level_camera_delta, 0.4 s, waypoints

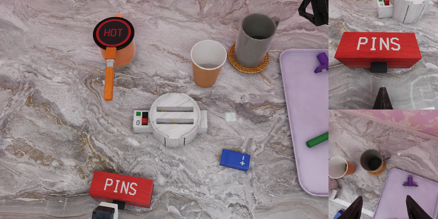R 275 463 441, -17 84 52, 95 -1 32, 63. L -112 684 83, 14 60 79, 99 -1 -17, 0. Camera 723, -2 89 45, 100 2 0

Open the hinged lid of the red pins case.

R500500500500500500501 L495495502502501502500
